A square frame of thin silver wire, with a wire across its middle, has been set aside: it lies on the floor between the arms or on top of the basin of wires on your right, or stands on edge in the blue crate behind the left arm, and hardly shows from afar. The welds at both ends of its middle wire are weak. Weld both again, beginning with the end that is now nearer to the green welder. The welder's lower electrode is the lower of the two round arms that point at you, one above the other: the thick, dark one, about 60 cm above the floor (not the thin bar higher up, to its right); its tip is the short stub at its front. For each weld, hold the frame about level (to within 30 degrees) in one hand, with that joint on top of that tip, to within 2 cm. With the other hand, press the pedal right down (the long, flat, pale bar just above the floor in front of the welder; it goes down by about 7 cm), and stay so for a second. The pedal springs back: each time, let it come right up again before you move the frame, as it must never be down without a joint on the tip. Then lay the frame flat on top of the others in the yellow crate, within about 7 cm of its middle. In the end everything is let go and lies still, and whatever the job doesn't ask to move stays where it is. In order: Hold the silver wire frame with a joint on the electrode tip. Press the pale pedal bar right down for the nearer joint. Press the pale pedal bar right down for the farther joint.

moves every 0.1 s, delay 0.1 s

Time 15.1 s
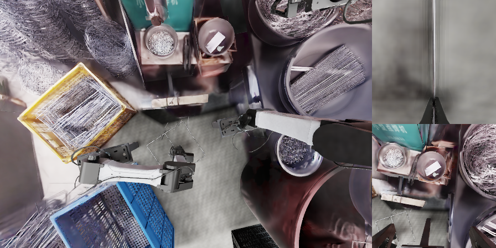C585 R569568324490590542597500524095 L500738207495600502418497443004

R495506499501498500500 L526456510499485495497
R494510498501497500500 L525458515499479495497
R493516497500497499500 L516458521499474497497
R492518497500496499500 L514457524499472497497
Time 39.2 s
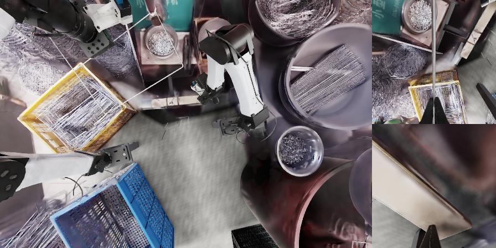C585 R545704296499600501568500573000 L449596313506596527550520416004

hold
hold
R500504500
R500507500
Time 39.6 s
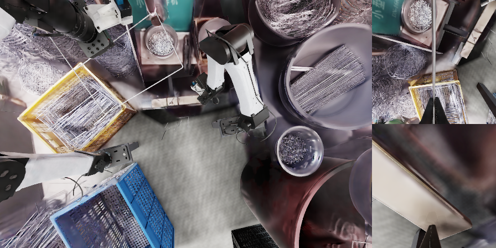C585 R545704296499600501568500573000 L449596313506596527550520416004

R500511500
R502514497
R502516496
R502517498
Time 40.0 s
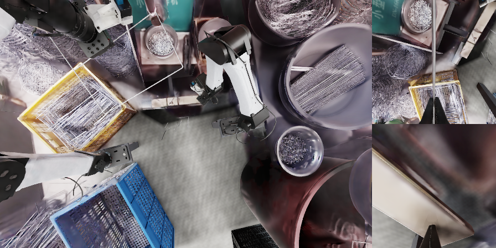C585 R545706297499600502568500573000 L449596313506596527550520416004

R503525496
R504531495
R503535495
R503534496
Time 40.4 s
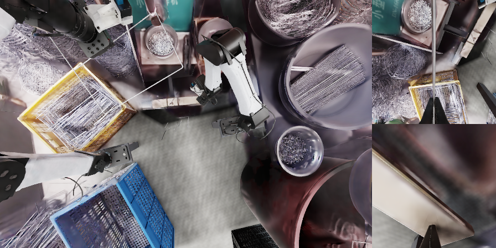C585 R545710297499600502568499573000 L449596313506596527550520416004

R503527496
R503524496
R502522496
R502521496
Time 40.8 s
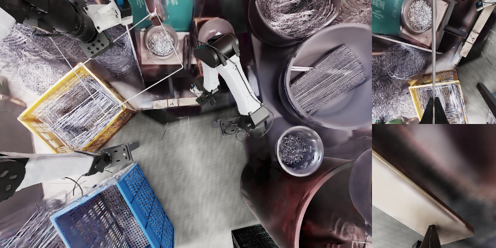C585 R545717297500600501568499573000 L449596313506596527550520416004

R503520495
R503519495
R503516495
R502515495
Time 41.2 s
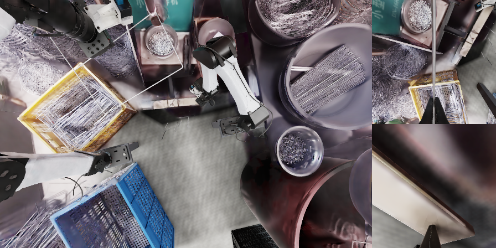C585 R545720297500600502568499573000 L449596313506596527550520416004

R502514495
R502514495
R503514495
R503514495
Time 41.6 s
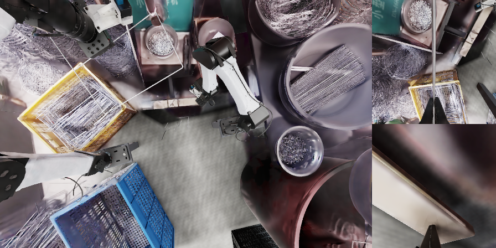C585 R545722297500600501568499573000 L449596312506596527550520416004

R503513495
R502513494
R502512494
R503512494
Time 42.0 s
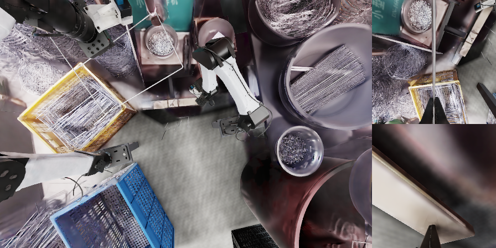C585 R545722297500600501568499573000 L449596312506596527550520416004

R503513494
R503513494
R503513494
R503512494
R503512494
R503513494
R503513494
R502513494
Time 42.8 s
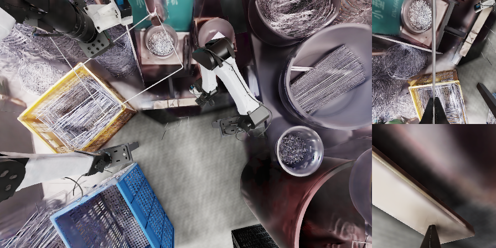C585 R545723297500600501568499573000 L449596312506596527550520416004

R503512494
R502512494
R503512494
R502512494
R503512494
R502512494
R503512494
R503512494
R503512494
R502512494
R503512494
R503499494
R502486494
R501471495
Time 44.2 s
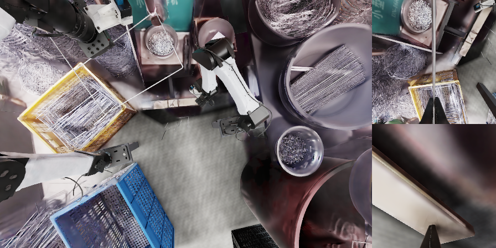C585 R545723297500600502568499573000 L449596312506596527550520415004

R500460498
R501465498
R501469498
R501471498
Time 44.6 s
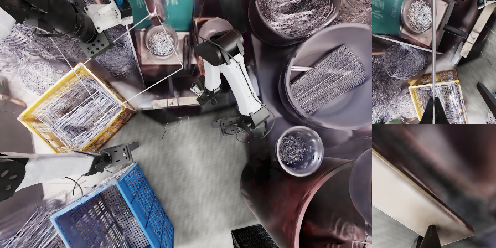C585 R545711297499600502568499573000 L449596312506596527550520415004

R501474498
R502477498
R502481497499500499540
R502480497499500499540
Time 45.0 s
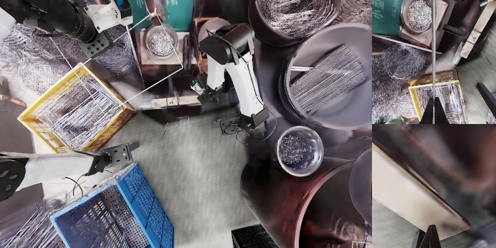C585 R545703297499600502568499573007 L449596312506596526550520415004

R501473499500500500540 L498496497
R500466501500500500518 L496491493
R500466500500500500511 L487491486500497500497
R500470500 L477491479499494500497
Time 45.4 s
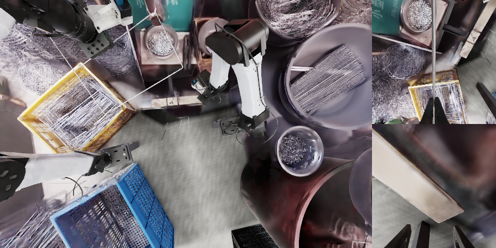C585 R545695297498600502568499573055 L449596312506596526550519415004

R502483497 L466498480498488500497
R503492495 L461503486499484499497
R503497495 L468505494499485499497
R502498497 L469510497499484499497
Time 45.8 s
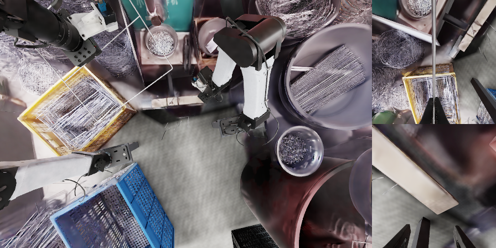C585 R545689297499600502568499573056 L438598306503598521559515421004

R501498499 L469511500500483499497
R500498500 L470511499500483500497
R499498501 L468512499500481500497
R499498502 L468513499501481500497
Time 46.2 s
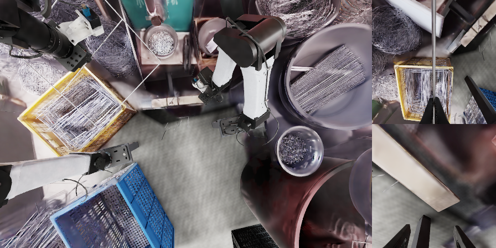C585 R545689296500600501568500573056 L429604303501599516571511431004

R499498502 L470513500501482500497
L468515498500481501497
L468516499500480501497
L471516499500482501497
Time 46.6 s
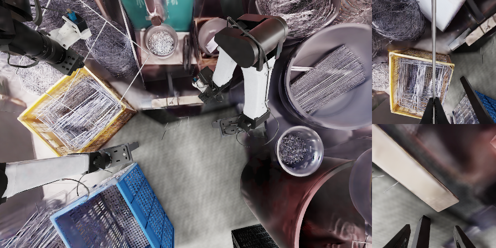C585 R545689296499600501568500573056 L419610301499599513583508445004

L469519497498481501497
L468523496497481501497
L472523496497483501497
L471525494496482500497
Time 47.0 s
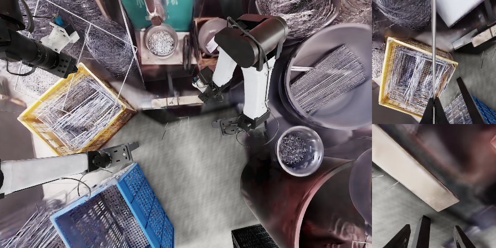C585 R545689296499600501568500573056 L410616298498600509592506461004

L470526493497480501497
L473522494497482501497
L472525491497481501497
L471526491496481501497
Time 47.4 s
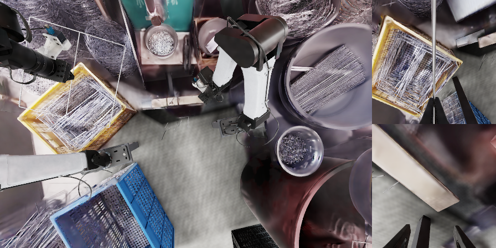C585 R545689296499600501568500573056 L402624295498600504598503478004

L474524491497483501497
L472526489496481501497
L472527488496480501497
L475523489496482501497
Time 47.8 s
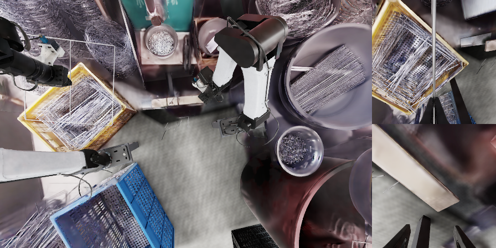C585 R545689296499600501568500573056 L395631291499600500600501496004

L474526486495481501497
L473527484495481501497
L476524485495483501497
L475527483494482501497
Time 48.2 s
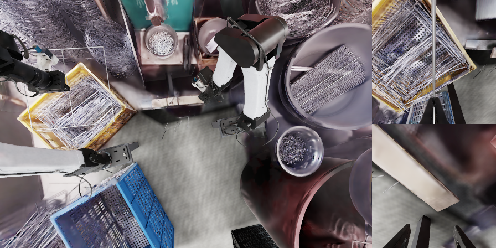C585 R545689296499600501568500573056 L387639287500600496599500515004

L475528482494481501497
L479525483494483501497
L478527479493481501497
L477528477493480501497
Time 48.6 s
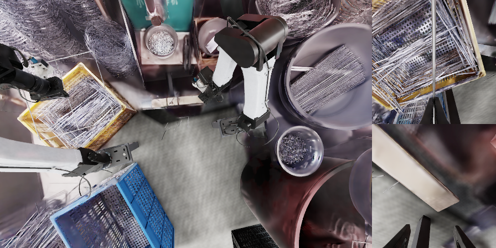C585 R545689296499600501568500573056 L380647282503600491594500533004

L480525479494483501497
L479527476493482501497
L481526477493482500497
L483525478493483500497
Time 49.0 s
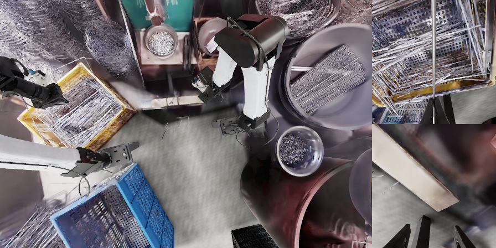C585 R545689296499600501568500573056 L374655276506599487587501549004

L484522480494484501497
L485516484495487502497
L487513488496489502497
L489512488495491501497
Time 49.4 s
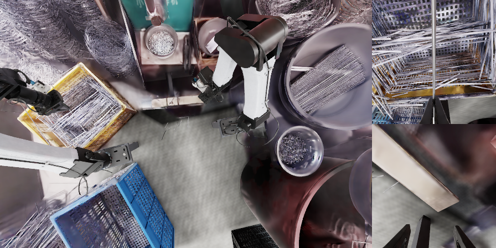C585 R545689296499600501568500573056 L371662270510598485578502562004

L491509490495493501497
L492507492496494501497
L492505493496495502497
L491506493496495502497
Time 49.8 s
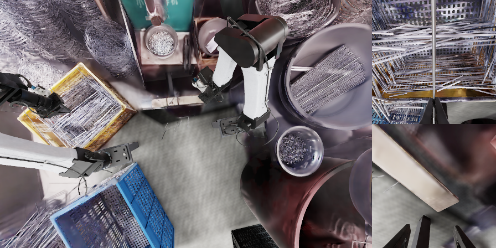C585 R545689296499600501568500573056 L369665268512598483574503567004

L492507492496495501497
L492507491496495501497
L493504493496496501497
L494502495497497501497
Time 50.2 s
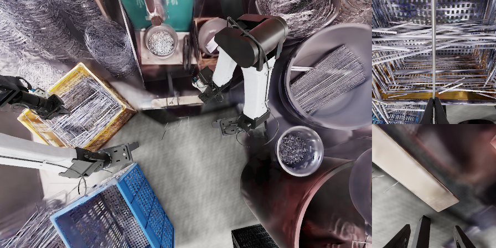C585 R545689296499600501568500573056 L368667266513598483571503570004

L496501497497498501497
L497500497497499501497
L497500497497499501497
L497500496497499501497
L498500496497499501497
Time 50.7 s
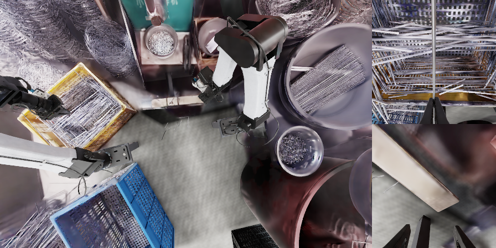C585 R545689296499600501568500573056 L367667266512598483570504571004

L500500496497499500497
L501500496
L501500497
L501500498
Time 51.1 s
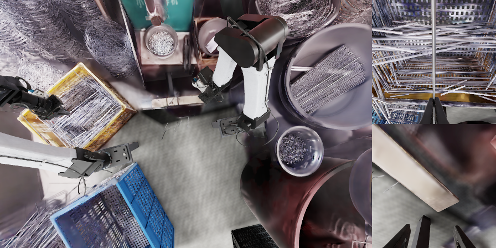C585 R545689296499600501568500573056 L367667266512597481569506572004

hold
hold
hold
hold
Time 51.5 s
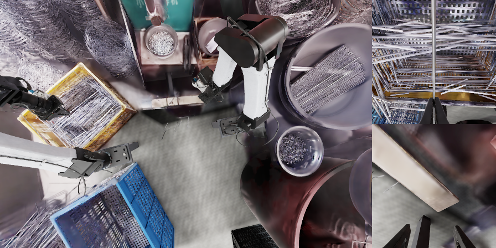C585 R545689296499600501568500573056 L367667265512597480569506572004

L500509501
L500518501
L499528501
L498532503
L495529505502501502497
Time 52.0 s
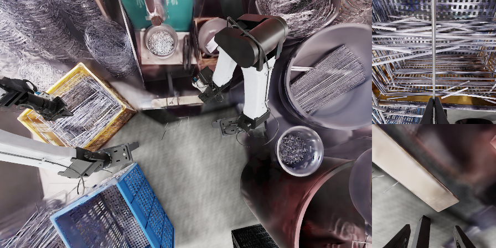C585 R545689296499600501568500573056 L368673264514596478569506572004

L493520507503501503497
L492516509504501504497
L492513508503501504497
L494514507503501503497
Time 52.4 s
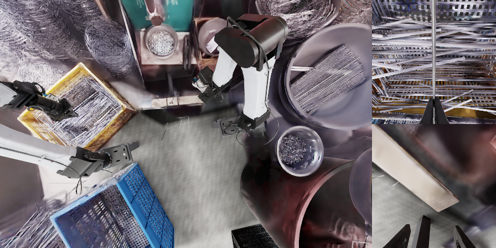C585 R545689296499600501568500573056 L368680264514597478569506572004

L496512505
L496510505
L495509506
L494509507
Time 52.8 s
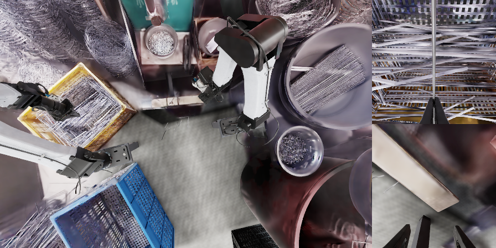C585 R545689296499600501568500573056 L367683265513597479569506572004

L496507506
L497506504
L498506504
L498505504
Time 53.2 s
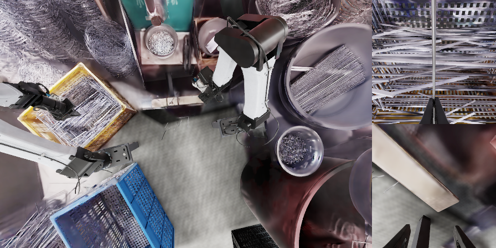C585 R545689296499600501568500573056 L366685265513597479569506572004

L498505504
L498504504
L498504504
L498504504
L498504504
L498504504
L498503504
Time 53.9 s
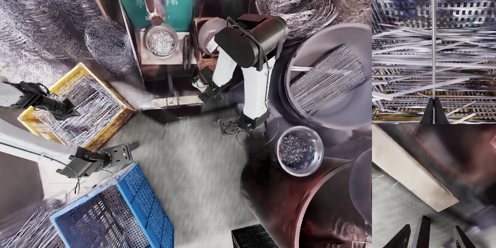C585 R545689296499600501568500573056 L366685265513597479569506572004

L498502503
L498501502
L498501501
L498501501
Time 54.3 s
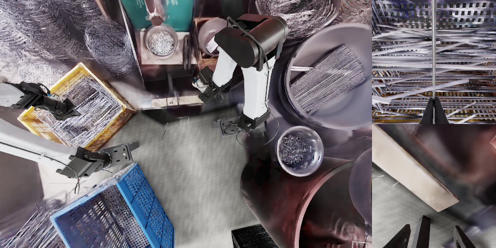C585 R545689296499600501568500573056 L366686266513597480570506571004

hold
hold
hold
hold
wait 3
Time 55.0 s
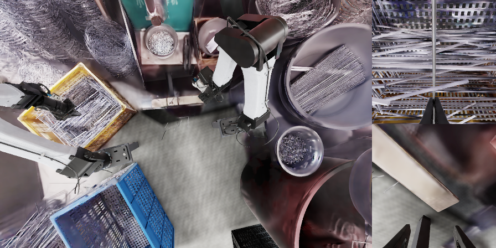C585 R545689296499600502568500573056 L366686266513597480570505571004

hold
hold
hold
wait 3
L501499499499499500521
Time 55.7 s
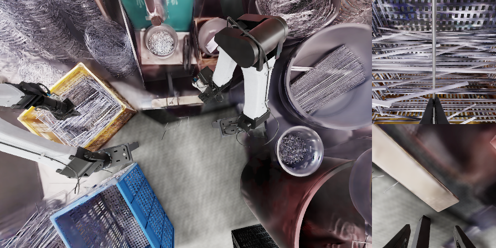C585 R545689296499600502568500573056 L366686266512597481570506571004

L501499499499499500521
L502499498499500499515
L507498496498500496500
L508498496499501496500
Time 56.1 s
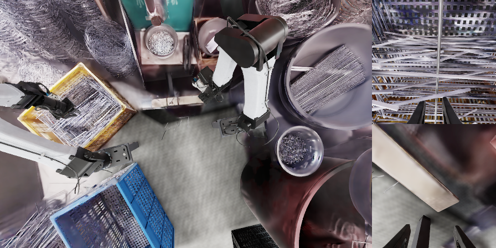C585 R545689296499600502568500573056 L364687267508598481569508572023

L507498497499501496500
L505493499499501496515
L504487501500501497515
L501476504500501498536
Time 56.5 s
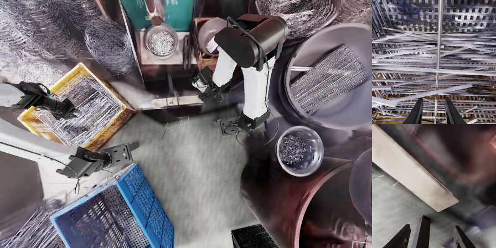C585 R545689296499600502568500573056 L365686265511597479569508572033

L497465508502501499529
L494448511503500501516
L492436513504500502500
L494437511503500501500
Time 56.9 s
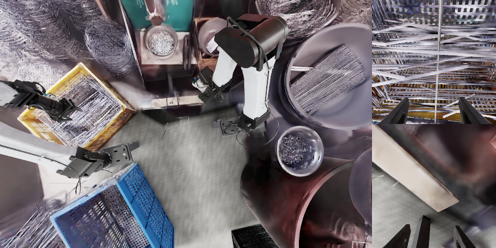C585 R545689296499600502568500573056 L366678265513597477569508572066

L497444507
L501458503
L503466501
L503476502
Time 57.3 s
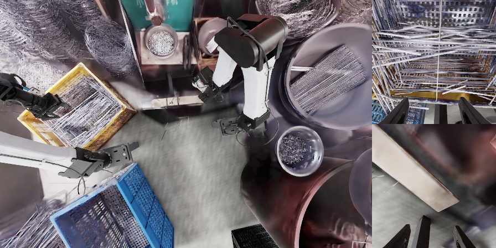C585 R545689296499600502568500573056 L364664266512597478569508572066

L500482505
L497486507504501502500
L496487508504501502500
L496487508504501502500
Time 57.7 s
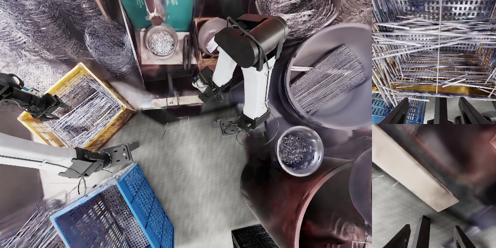C585 R545689296499600502568500573056 L366662265514596476569508572066

L496488508504500502500
L496490507504500502500
L498494506503500501500
L499498503
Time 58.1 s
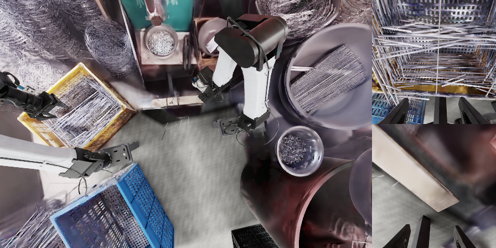C585 R545689296499600502568500573056 L365660266512597478569508572066

hold
hold
hold
hold
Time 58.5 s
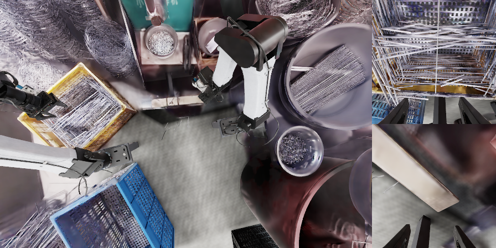C585 R545689296499600502568500573056 L364659267512597480569507572066

hold
hold
hold
hold
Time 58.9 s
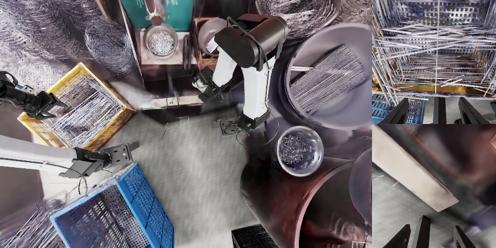C585 R545689296499600502568500573056 L364659267512597480569507572066

hold
hold
hold
hold
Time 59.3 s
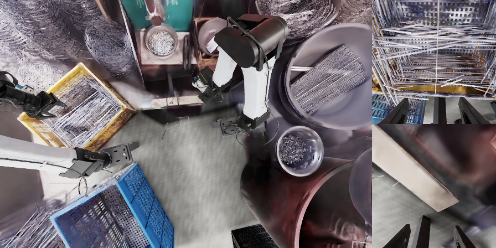C585 R545689296499600502568500573056 L364659267512597480569507572066

hold
hold
hold
hold
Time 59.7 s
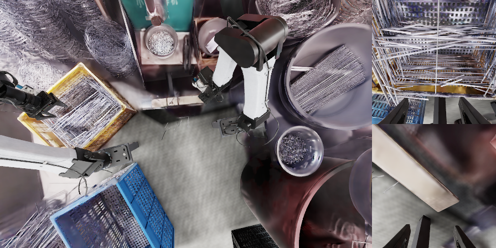C585 R545689296499600502568500573056 L364659267512597480569507572066

done
